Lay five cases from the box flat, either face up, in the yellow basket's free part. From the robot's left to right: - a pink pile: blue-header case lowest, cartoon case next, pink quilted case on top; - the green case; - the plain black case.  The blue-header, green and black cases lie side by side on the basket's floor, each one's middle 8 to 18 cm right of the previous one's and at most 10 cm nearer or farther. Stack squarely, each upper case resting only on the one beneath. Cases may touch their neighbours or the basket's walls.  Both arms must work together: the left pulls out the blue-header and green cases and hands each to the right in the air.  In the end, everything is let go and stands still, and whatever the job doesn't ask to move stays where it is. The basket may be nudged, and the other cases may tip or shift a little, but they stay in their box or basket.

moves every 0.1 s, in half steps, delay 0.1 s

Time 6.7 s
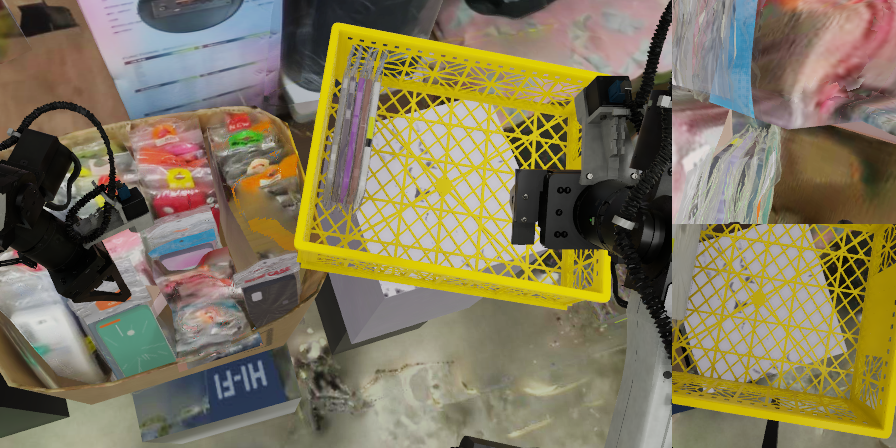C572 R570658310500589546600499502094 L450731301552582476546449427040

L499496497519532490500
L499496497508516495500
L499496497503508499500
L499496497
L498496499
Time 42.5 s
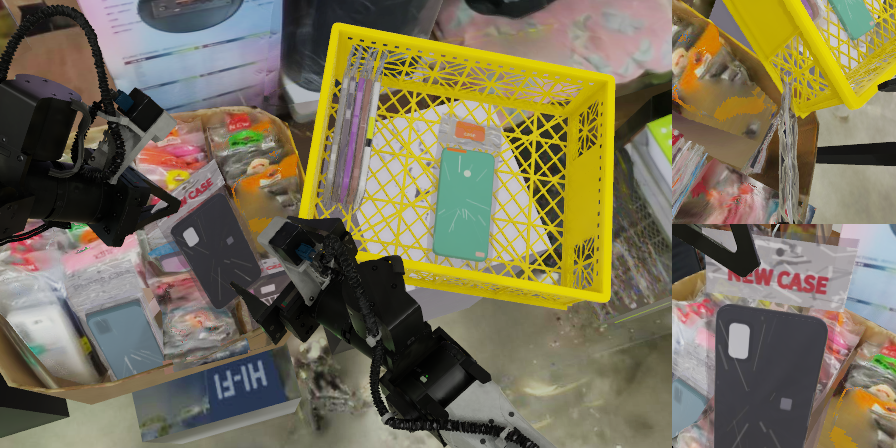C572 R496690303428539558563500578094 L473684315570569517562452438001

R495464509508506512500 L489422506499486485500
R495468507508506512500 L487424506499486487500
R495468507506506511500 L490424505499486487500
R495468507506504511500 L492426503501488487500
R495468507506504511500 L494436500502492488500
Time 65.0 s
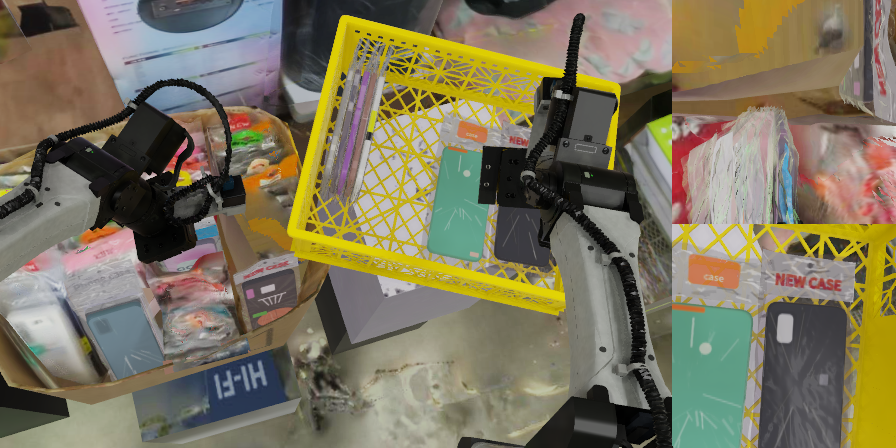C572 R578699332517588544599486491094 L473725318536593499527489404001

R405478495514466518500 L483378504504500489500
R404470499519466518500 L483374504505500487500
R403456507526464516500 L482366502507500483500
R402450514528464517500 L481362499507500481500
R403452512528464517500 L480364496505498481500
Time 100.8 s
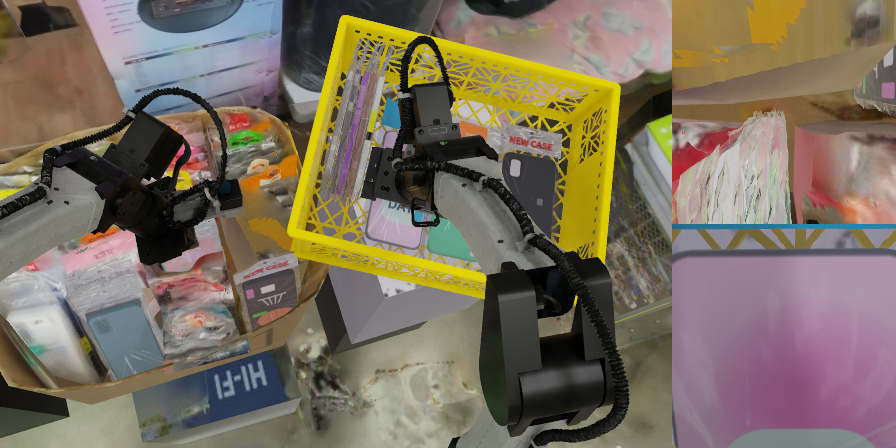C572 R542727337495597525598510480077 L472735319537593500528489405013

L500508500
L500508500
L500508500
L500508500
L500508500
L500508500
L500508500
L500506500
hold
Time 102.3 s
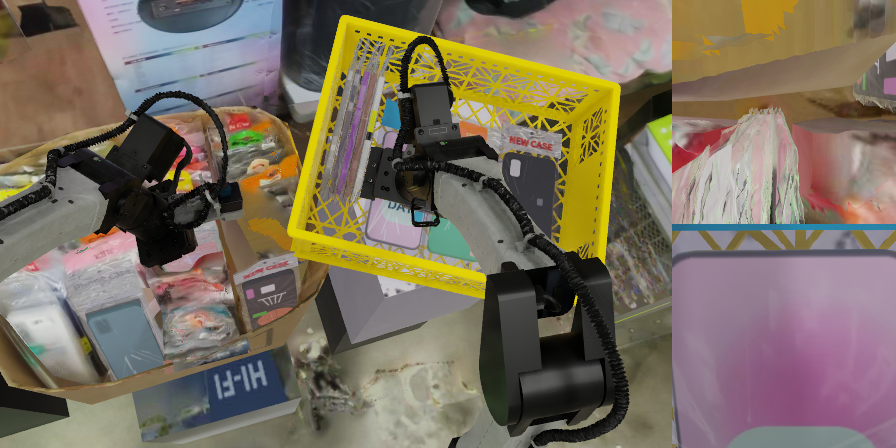C572 R542727337495597525598510480083 L472737319536593498527488405002

L499500502504504495500
R500478500 L500500500503504497500
R503458499 L503500499503504497500
R504428495507500498500 L502490501503504497500
R507402494511500498500 L502478501
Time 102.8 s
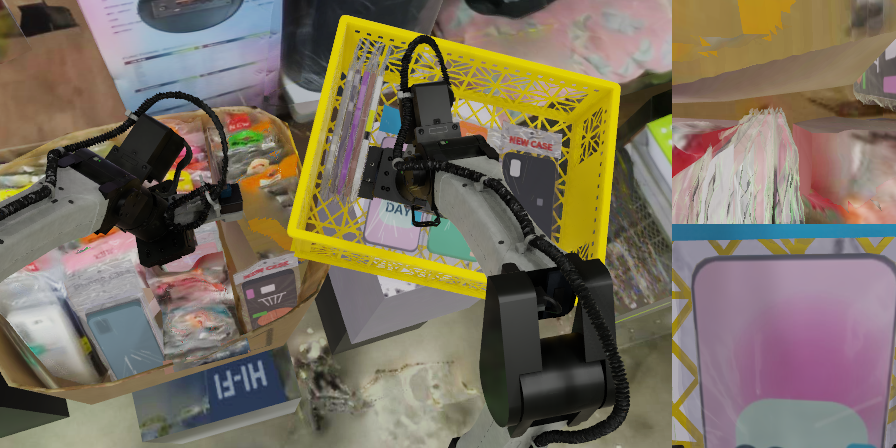C572 R542726336495597525598510480085 L472737318536593498526488404001

R510392491514500497500 L501468503
R510382487520494497510 L500434504
R510378480523490496510 L502398511504502495500
R502402479525480497506 L501372515505500493500
R494428483524472499500 L497358514505500491500
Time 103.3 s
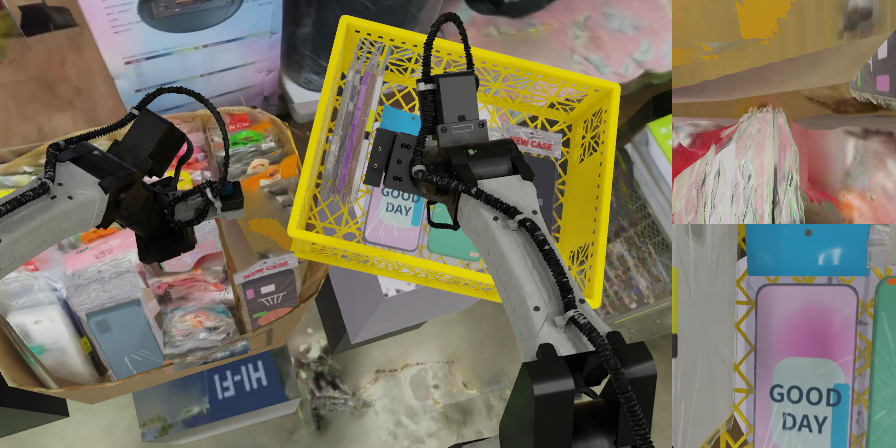C572 R542704336493591540598515484094 L472733319536593497525488404001

R490466487518474498500 L491372507505500493500
R485488490514472501500 L486376503505500491500
R479486498518470503500 L483376500504498489500
R475476503523468507500 L481370499505498487500
R474464507527468508500 L482360497506498485500
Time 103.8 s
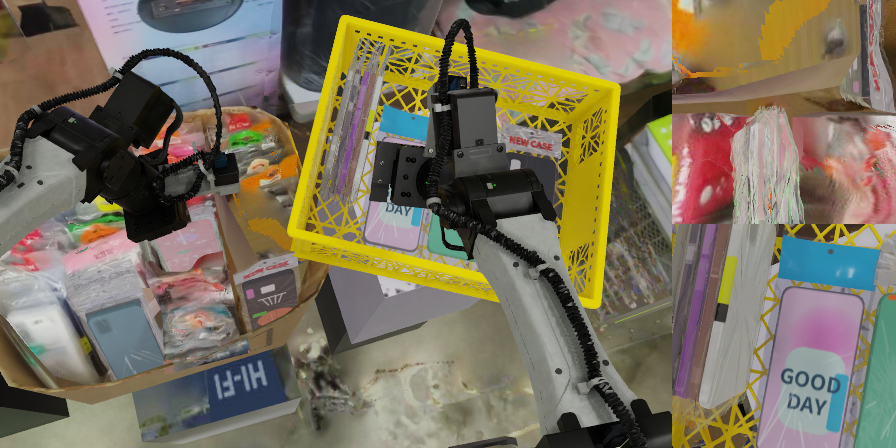C572 R541697332487587548599515499094 L471717322537593498525488404001

R472462511529466509500 L483358495507498483500
R472464511529466509500 L481360493507498483500
R471464508531464510500 L482360491499490480500
R471462508534462511500 L484360487493482480500
R477464510531468510500 L489384485490482481500
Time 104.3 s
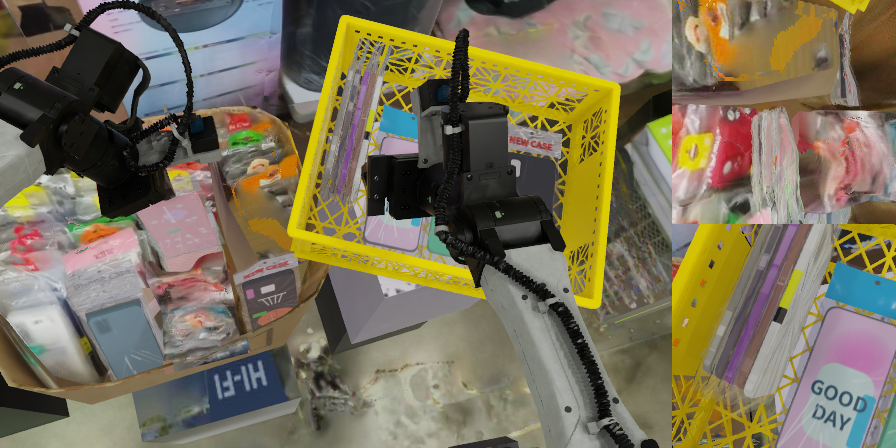C572 R536693330473579555596519520094 L468699324543590500527487405001

R466458504535464509500 L493400480483474483500
R454456497537460510500 L498416473474468484500
R440456479539460511500 L501422477472464483500
R426456469539462511500 L501428481472464483500
R423458466537468510500 L500442483472466485500
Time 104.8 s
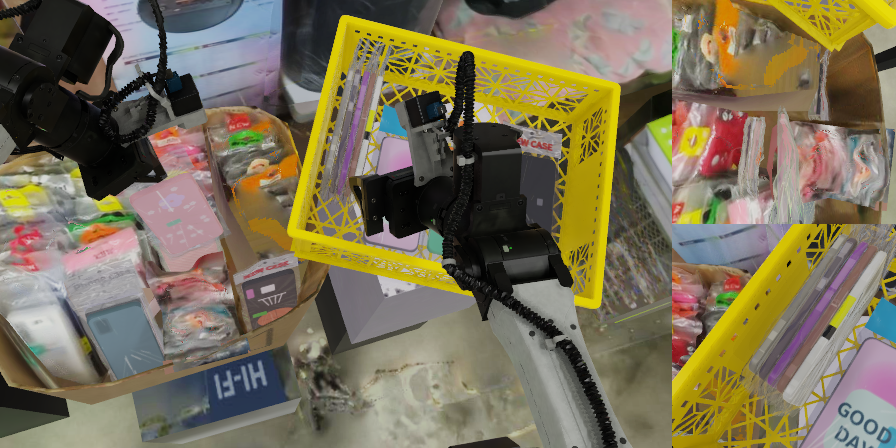C572 R531689327459569560590518540094 L468686324549587499539477411001

R419460464535470509500 L502446484472468485500
R424462464533474509500 L503452486472468485500
R425464462532476510500 L502456488471468487500
R450468480527486508500 L502466490476476489500
R453468482527490508500 L502462490478476489500
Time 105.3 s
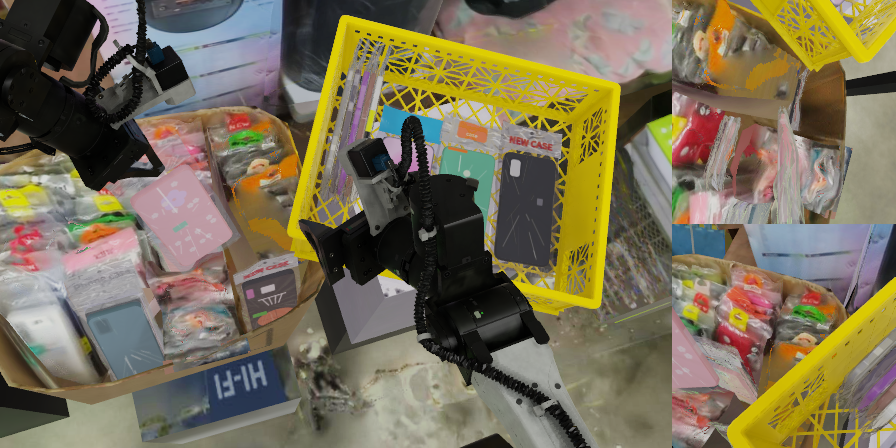C572 R515686316444557560578514560094 L469679323554584497552464423001

R450468480527492508500 L502460488477474487500
R434470466529488509500 L504454491475472486500
R455470483522494509500 L501460492481478488500
R456468487524496511500 L501460492479476488500
R456468487524496511500 L502462490479476488500
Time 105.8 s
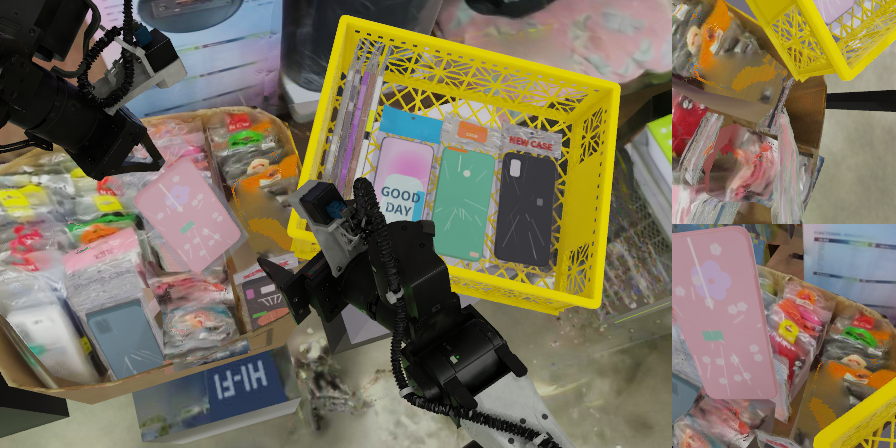C572 R504684307435549558570509571094 L469675323558582496560455434001

R448470480524494511500 L502460490479476488500
R453468482524494511500 L503460493481478488500
R472466500519500512500 L502466494485482490500
R477472508517504511500 L500474494488488491500
R476476512515504510500 L498478493490492492500
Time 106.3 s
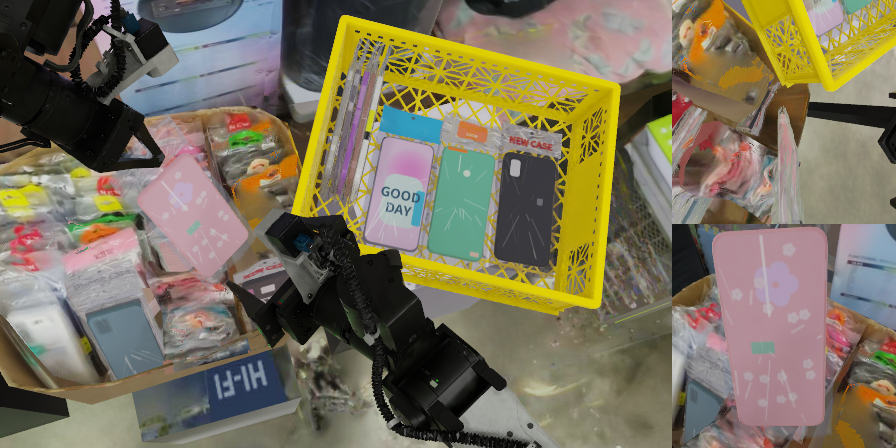C572 R495683301430543557564504576094 L470672323560580496565448444001

R472484511513502510500 L498480493494494493500
R476490512510502508500 L498480493494494493500
R478494513508502507500 L498478495497496492500
R478494513508502507500 L498478495497496492500
R477494510508502507500 L498478493497496492500
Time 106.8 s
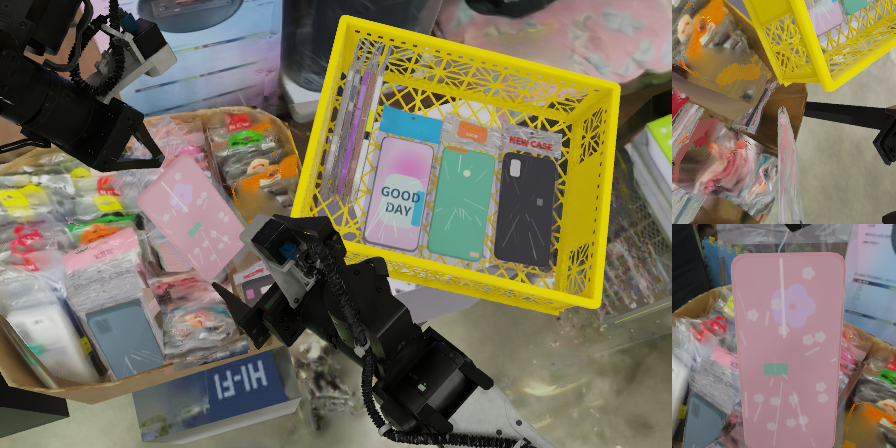C572 R491682301428539558563501578094 L470672323561579495566447447001

R477496510508502507500 L498478493497496492500
R483494511508502507500 L500480494497496492500
R490492513506504507500 L500480494498496495500
R494490515506504507500 L498480495498496495500
R495492513504504506500 L498480493498496493500
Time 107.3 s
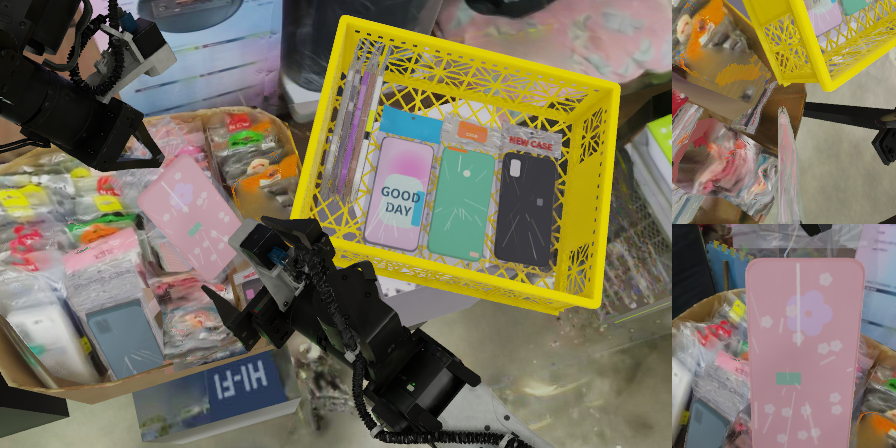C572 R489682300427537557562500578094 L470672323561579495566446447001

R495492513504504506500 L498480495498498493500
R495494513503504503500 L498480493498498495500
R495496513503504503500 L498480493496496494500
R495496513503504503500 L498480495498496493500
R496494511502504505500 L500480496498496493500
R496494511502504505500 L500480496498498493500
R496494511502504505500 L498480493498498495500
R496494511502504505500 L498480493498498495500
R496494511504504506500 L500480496498496493500
R496494511504504506500 L500480496498496493500
R496494509 L500480496498496493500
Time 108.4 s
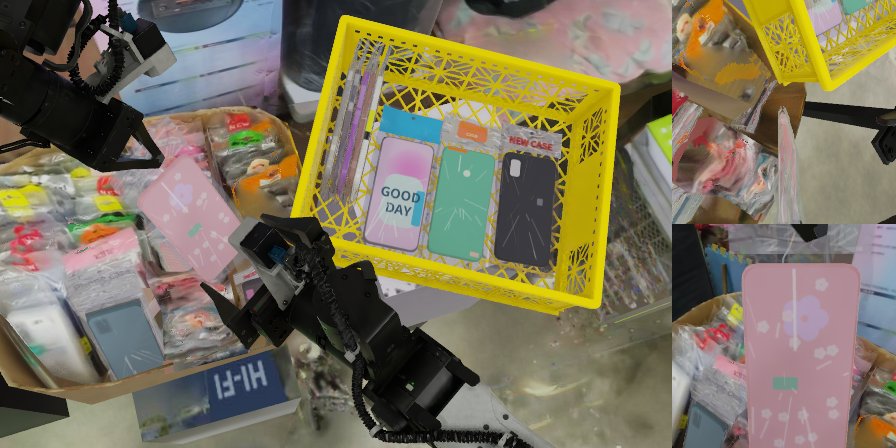C572 R489682301427536558563500578094 L470672323561579495566446447001

R496496509 L498480493498498495500
R497496507 L498480493498498495500
R495498507 L498480495498498495500
R497498507 L500480496498498493500
R497498507 L500480496498498493500
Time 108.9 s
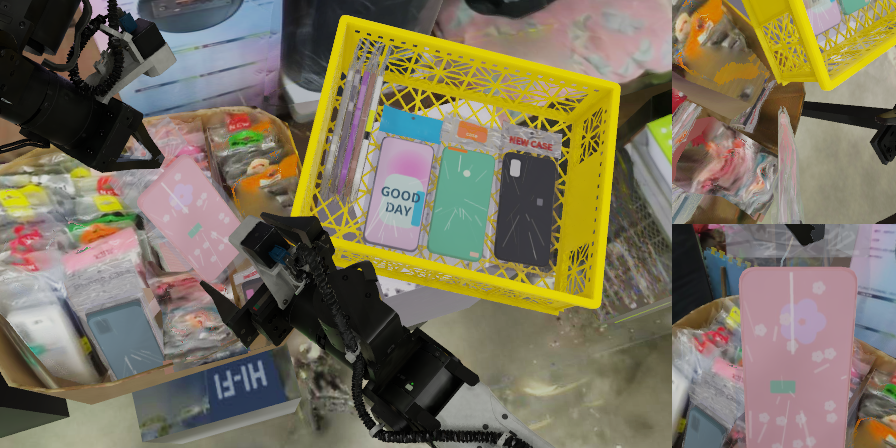C572 R488681301427535559563500578094 L470672322561579495566446447001

R497498507 L500484496
R497498507 L500484496
R497498507 L500484496
R498498506 L499484497
R499498504 L499484497
